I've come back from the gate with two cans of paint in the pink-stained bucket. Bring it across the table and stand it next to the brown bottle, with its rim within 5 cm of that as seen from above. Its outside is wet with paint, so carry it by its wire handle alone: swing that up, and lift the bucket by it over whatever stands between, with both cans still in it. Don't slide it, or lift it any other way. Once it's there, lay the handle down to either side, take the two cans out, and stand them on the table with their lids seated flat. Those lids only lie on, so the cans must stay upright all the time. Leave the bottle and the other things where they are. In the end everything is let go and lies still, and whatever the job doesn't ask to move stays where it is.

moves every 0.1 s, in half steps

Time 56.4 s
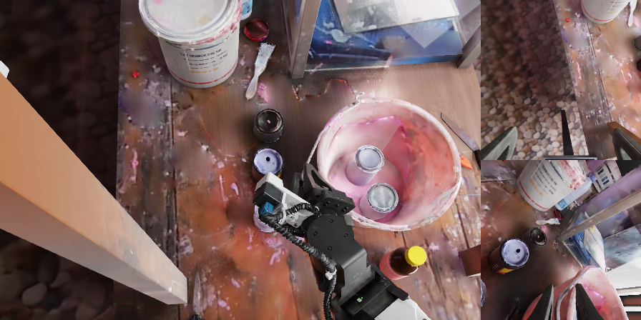C569 R523672312484531594554424535022 L420638309509589544599498484094

R471508488514504477500
R457470484511504488500
R464438486499510504500
R483414499488518516500
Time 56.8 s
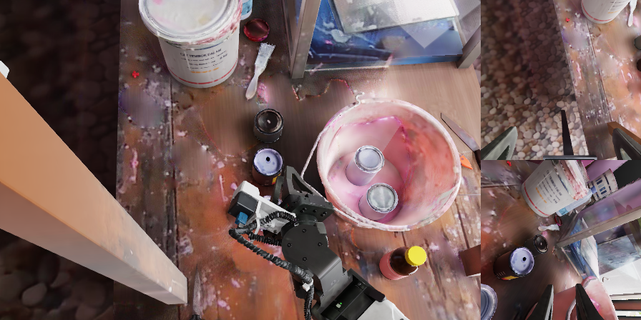C569 R516670311484528595549419532022 L420638309509589544599498484094

R524418509474526525507
R550432505467530529507
R573468506460530532514
R584502507455528531510
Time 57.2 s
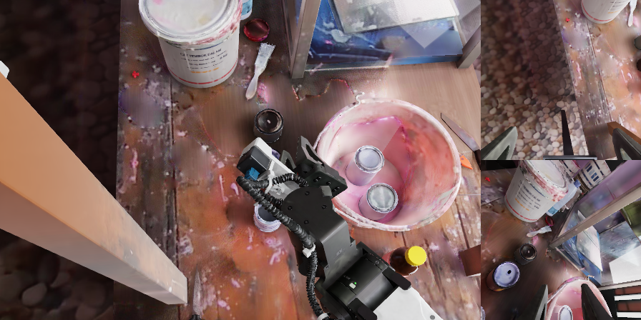C569 R520654317492535593567433531036 L420638309509589544599498484094

R583526505451524532515
R578528501452522534510
R570522501455520537515
R566522502458520538510
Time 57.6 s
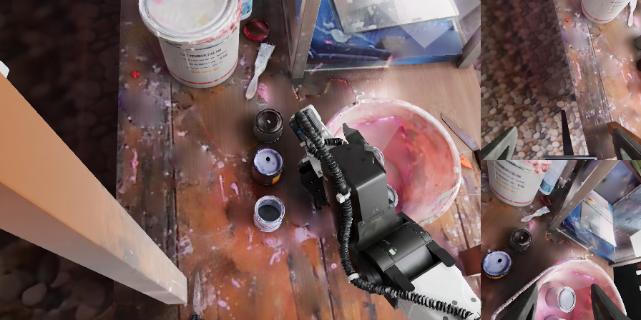C569 R533655321497550586579449533052 L420638309509589544599498484094

R562528504456518539515
R560536504453518538510
R556546505451518538515
R553550502451518538510
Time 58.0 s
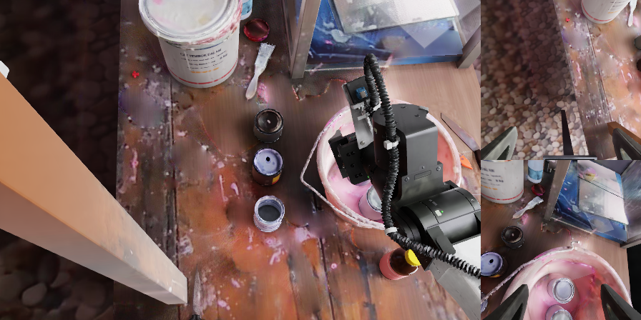C569 R547655326496564577592472528073 L420638309509589544599498484094

R548558500451518538512
R544564499452518540508
R536580495460512532500
R529594493468508525500
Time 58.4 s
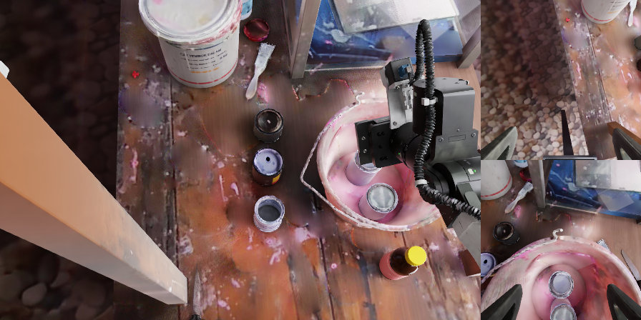C569 R557662330492575566598492521083 L420638309509589544599498484094

R515580487476504516500
R501588483480500510500
R496588487488498508500
R495588491491500505500
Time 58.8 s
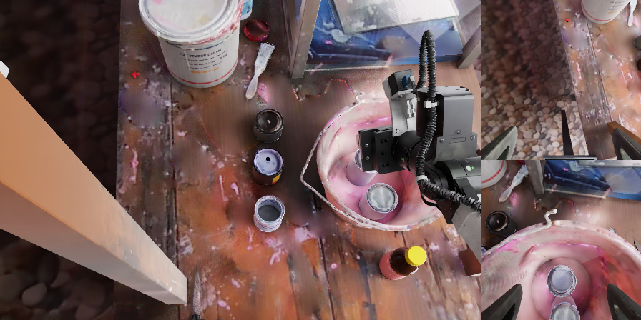C569 R558672328489579560598498520083 L420638309509589544599498484094

R499578496493500504500
R498562501
R497544499
R499540496
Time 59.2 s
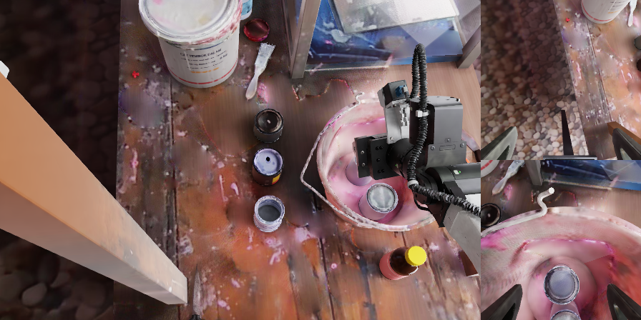C569 R559678329489579560598499520083 L420638309509589544599498484094

R498542494
R498546492
R497550490494500502500
R496548489494500502500
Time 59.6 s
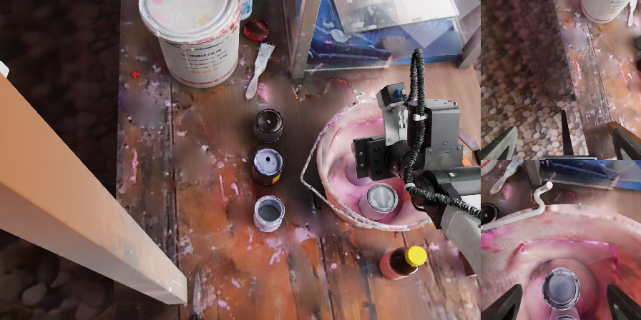C569 R559681329488579561598499520083 L420638309509589544599498484094

R498546488
R497542490494500502500
R497538490494500502500
R497534490494500502500
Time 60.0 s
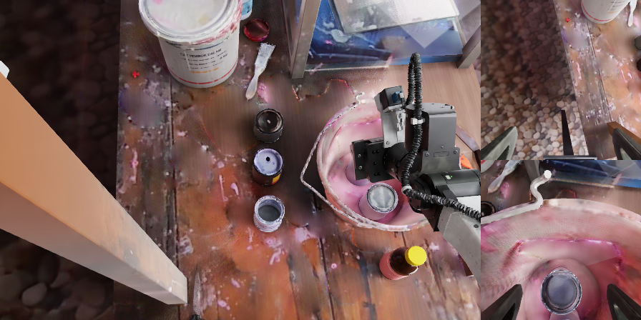C569 R559683330488578561598499520083 L420638309509589544599498484094

R498532486492500502500
R498530486492500502500
R498530486492500502500
R498532486492500500500
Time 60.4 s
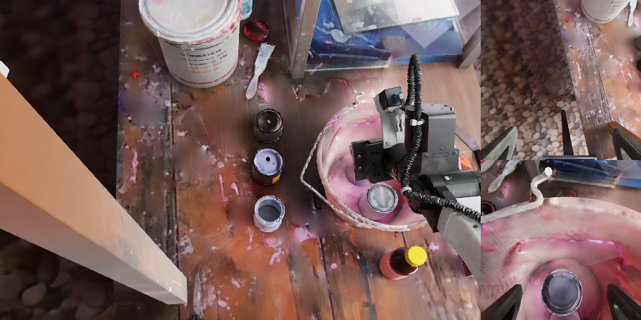C569 R558684329488578561598499521083 L420638309509589544599498484094

R498528488492500500500
R500516492
R499506496
hold
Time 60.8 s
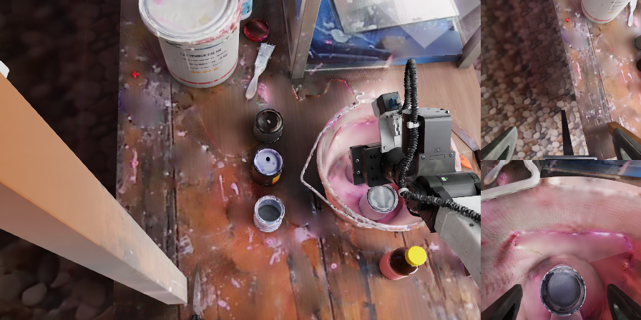C569 R558687328488580559598500521083 L420638309509589544599498484094

hold
R499518498
R497536499
R498554501500500500494
R499560504502500499494
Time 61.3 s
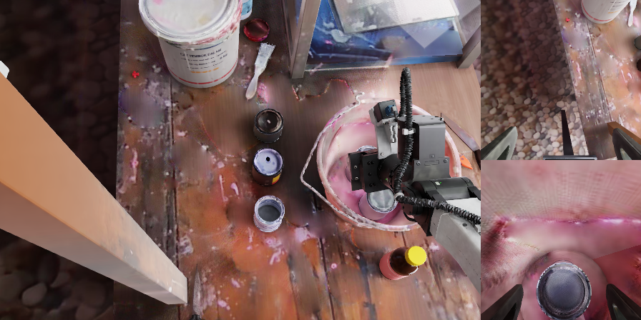C569 R559694327488581557598500520080 L420638309509589544599498484094

R497546509504500501489
R498528513507500502493
R497508516509500501494
R497496516509500501500
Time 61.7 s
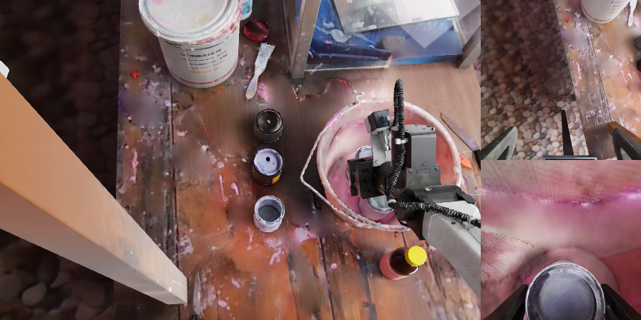C569 R558700327488581557598501520070 L420638309509589544599498484094

R497494511506500500500
R499496509
R500498506
R499500504
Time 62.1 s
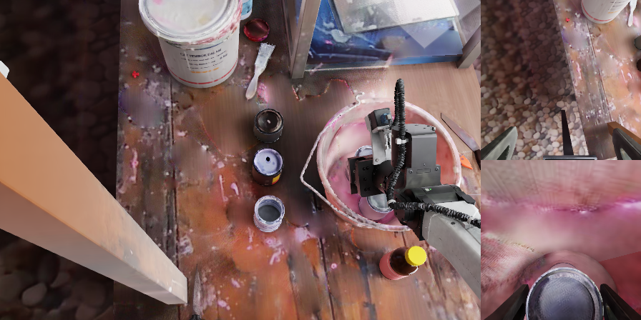C569 R558699328488580559598500520070 L420638309509589544599498484094

hold
hold
hold
hold
hold
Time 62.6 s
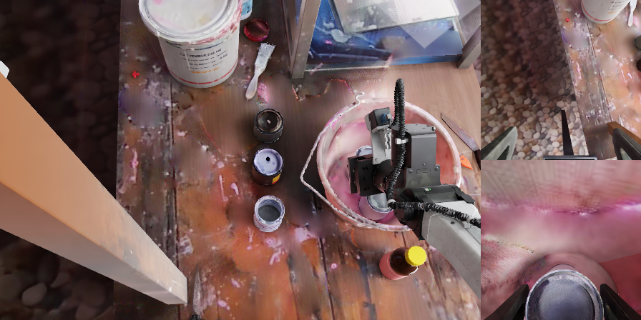C569 R558699328488580559598500520070 L420638309509589544599498484094

R500498500500500500475
R500498500500500500475
R500498500500500500486
R500498500499500498490
